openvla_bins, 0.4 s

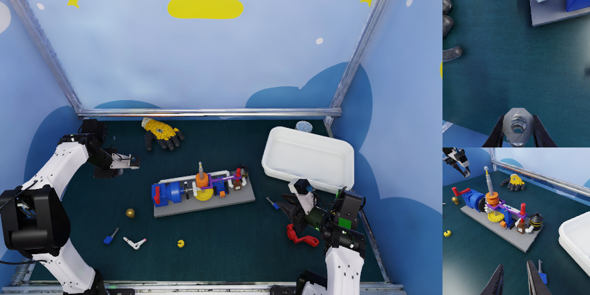R 186 160 756, -66 -27 70, 71 -54 45, 24. L -375 82 914, 10 37 92, 1 93 -38, 31. Camera 883, 0 -64 -77

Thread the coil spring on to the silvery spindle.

128 128 128 128 128 128 65 167 106 119 135 156 105 0
